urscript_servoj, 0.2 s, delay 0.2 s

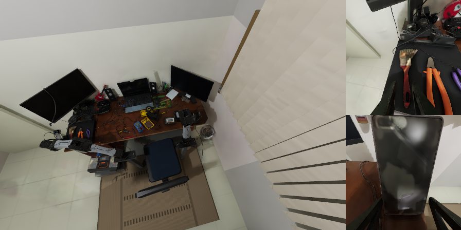R joints 6 102 41 -43 66 102, 227 -441 57, 0 -92 -39, -100 -2 4, 91. L joints 74 136 118 -38 45 52, 271 825 127, 79 19 -58, 17 -98 -8, 32. Camera -348 -103 1239, 50 -10 -86, -21 -98 -1
servoj([0.0969, 1.7751, 0.7150, -0.7502, 1.1521, 1.7818]) # right
rq_move(2) # right
servoj([1.2917, 2.3707, 2.0667, -0.6640, 0.7879, 0.9025]) # left
rq_move(167) # left

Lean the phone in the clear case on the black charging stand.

servoj([0.1299, 1.7135, 0.6991, -0.7573, 1.1674, 1.7902]) # right
rq_move(0) # right
rq_move(164) # left
